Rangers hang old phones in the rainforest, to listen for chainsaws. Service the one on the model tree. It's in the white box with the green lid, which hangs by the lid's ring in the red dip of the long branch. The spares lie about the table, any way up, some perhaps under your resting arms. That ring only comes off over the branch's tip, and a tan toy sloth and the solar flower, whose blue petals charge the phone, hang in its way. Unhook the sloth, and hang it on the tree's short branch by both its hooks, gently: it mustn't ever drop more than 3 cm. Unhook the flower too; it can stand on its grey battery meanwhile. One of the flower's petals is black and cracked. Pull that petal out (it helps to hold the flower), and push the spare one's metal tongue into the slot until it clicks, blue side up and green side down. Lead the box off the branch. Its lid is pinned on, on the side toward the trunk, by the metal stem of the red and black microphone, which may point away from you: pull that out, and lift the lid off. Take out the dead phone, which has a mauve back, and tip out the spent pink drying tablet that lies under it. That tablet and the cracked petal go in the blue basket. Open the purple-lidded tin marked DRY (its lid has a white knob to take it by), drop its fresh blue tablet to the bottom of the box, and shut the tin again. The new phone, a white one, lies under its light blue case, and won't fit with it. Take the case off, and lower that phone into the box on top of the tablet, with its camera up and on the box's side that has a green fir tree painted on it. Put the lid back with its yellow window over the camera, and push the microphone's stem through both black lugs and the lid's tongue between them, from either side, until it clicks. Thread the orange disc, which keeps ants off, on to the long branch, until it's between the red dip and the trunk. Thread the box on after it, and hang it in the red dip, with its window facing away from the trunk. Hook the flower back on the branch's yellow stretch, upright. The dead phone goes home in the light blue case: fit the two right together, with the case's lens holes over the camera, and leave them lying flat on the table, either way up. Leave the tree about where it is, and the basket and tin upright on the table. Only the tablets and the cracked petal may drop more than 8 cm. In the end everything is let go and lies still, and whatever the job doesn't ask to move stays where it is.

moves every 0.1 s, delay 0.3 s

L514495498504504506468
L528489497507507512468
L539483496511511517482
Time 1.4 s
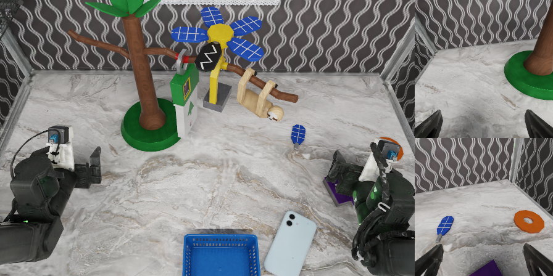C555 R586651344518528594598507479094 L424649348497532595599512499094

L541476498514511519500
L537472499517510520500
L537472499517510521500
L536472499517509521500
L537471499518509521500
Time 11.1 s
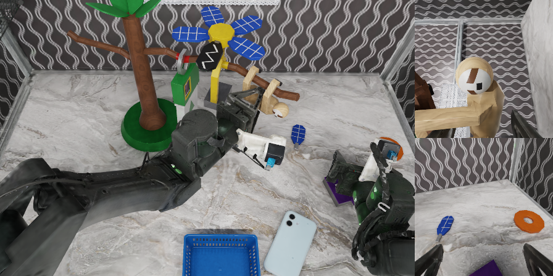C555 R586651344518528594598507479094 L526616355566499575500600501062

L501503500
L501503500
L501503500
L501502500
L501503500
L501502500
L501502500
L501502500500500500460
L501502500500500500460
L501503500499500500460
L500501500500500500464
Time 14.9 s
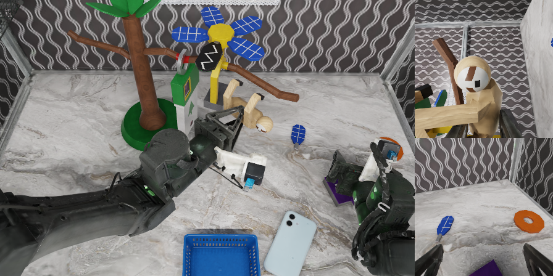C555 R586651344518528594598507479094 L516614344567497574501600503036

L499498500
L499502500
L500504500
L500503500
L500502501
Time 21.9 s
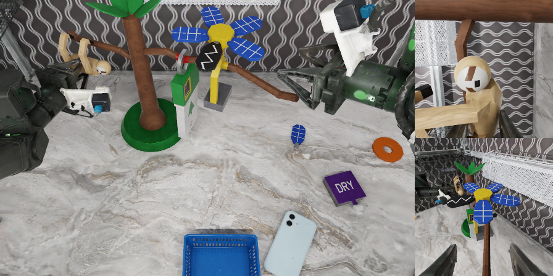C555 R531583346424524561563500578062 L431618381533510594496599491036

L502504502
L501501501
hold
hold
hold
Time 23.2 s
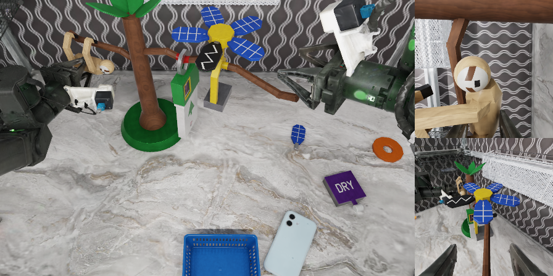C555 R531583346424524561563500578062 L432620384534512593496599489036

L504502512
L504502512
L503504510
L502506508
L500509504
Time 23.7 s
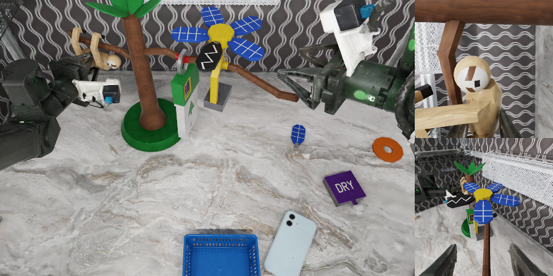C555 R531583346424524561563500578062 L435621389535512593496599489036

L499511502
L499506501
L499505500
L500505500
L500504500
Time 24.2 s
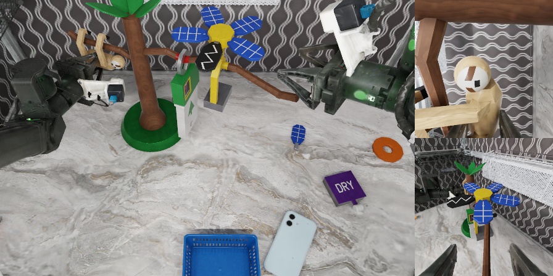C555 R531583346424524561563500578062 L436624392534514593496599487036

L500507499
L500508498
L500507498
L500506497
L499506497
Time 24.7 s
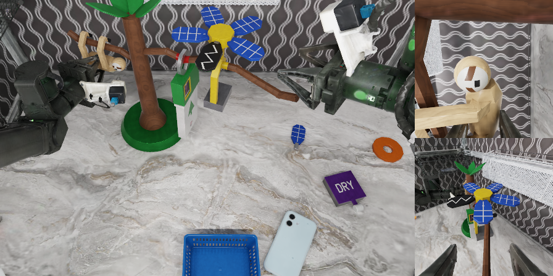C555 R531583346424524561563500578062 L436626392534514593496599487036

L499505496
L499506496
L499506496
L499505497
L499503498
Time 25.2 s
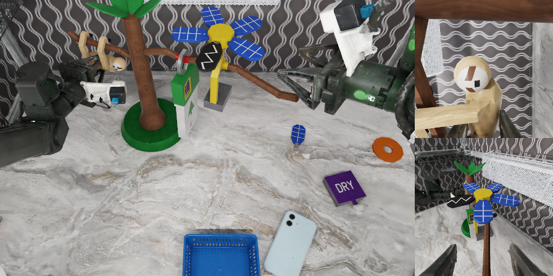C555 R531583346424524561563500578062 L436626393534512593496599488036

L499503499
L500503499
L500504499
L500504499
L500504499
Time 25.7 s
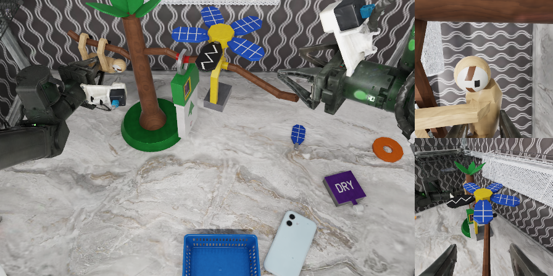C555 R531583346424524561563500578062 L436627392534511593495599490036

L501504499
L501504499
L500504499
L500504500
R488503509 L500504499
R477506519 L501504499
R478506518 L500503500
R478503520499501500500 L500504500
R482495518 L500504500
R481489516503501501500 L500504500
R482492514503501501500 L500503500
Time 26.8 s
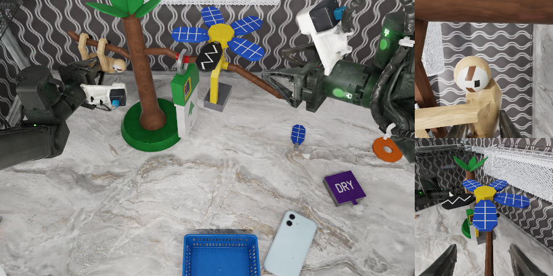C555 R526588351424527559562501579062 L436626392534511594496599490036

R486495513 L500504500
R487495512 L501503499
R489493510 L501503499
R491492508 L500503500
R492491507 L500503500
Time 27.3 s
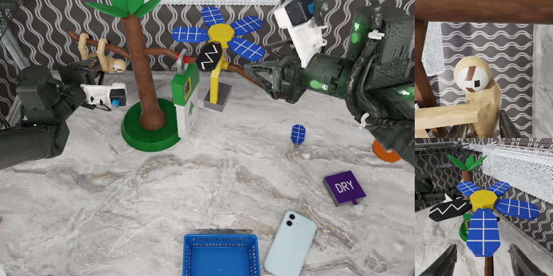C555 R519589356425527560563501578062 L436626392534511594496599490036

R491491506 L500503500
R490492507 L500503500
R490493506 L500503500
R493492505 L500503500
R495491503 L501503500
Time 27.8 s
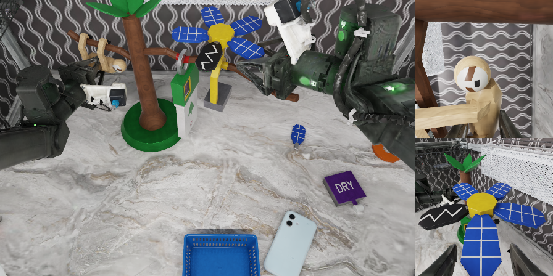C555 R516590359425527561563500578062 L436626392534511594496599490036

R497490502 L500503500
R497490501 L500503500
R497490501 L500503500
R497490501 L500503500
R497492501 L500503500
R498496500 L500503500
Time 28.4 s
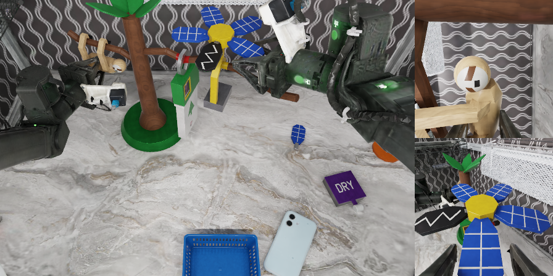C555 R515590360425527561563500577062 L436626392534511593496599490036

L501503500
L500503500
L500503500
L500503500
L500503500
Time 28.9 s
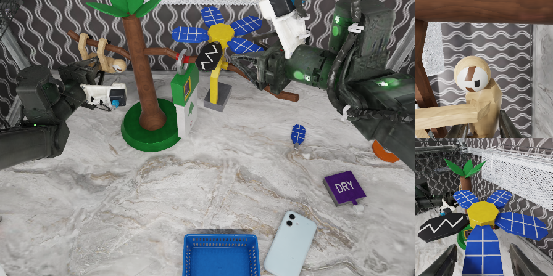C555 R514588360425525561563500578062 L436626392534511593496599490036

L500503500
R500500500500500500460 L500502500499500500521
R500500500500500500460 L501502499499501500521
R500500500500500500460 L500502500499500500519
R500501500500500500465 L500492500503500500500
R500500500500500500465 L500491500504500500500
R500500500500500500465 L500491500503500500500
L500491500503500500500
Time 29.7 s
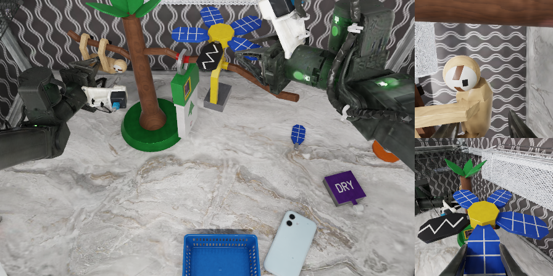C555 R514588360425525561563500578036 L436629392534514593496599486056

R500495500 L495490486503500500500
R500490500 L489489472503500500500
R500487500 L489489466
R500482499 L491487461500501498500
R500478499 L494485460499500495500
R500475498503500501490 L495470463502499494500
R499473492504499501490 L504452467504497490500
